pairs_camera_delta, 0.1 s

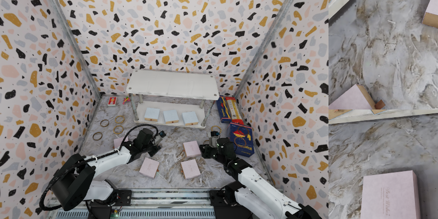R 214 215 822, -45 -12 89, 87 16 46, 3. L -36 203 841, 50 8 86, 59 70 -41, 49. Camera 870, 2 -64 -77

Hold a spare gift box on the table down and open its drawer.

R: position x=+0 y=+0 z=+0 rotation rx=+0.1 ry=-0.1 rz=+0.0 grip=+1 | L: position x=+47 y=+9 z=-8 rotation rx=-4.7 ry=+8.0 rz=+10.2 grip=-4
